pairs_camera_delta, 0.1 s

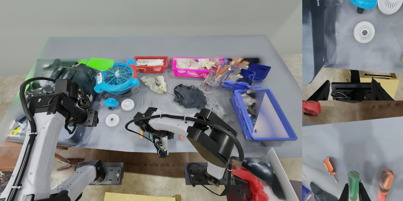R 96 179 714, 46 38 80, -89 13 45, 13. L -269 91 598, 0 32 95, 100 0 0, 60. Camera 747, -1 -49 -87

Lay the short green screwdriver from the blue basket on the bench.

R: position x=+4 y=+6 z=+15 rotation rx=+0.1 ry=+0.6 rz=-3.4 grip=-13 | L: grip=+1
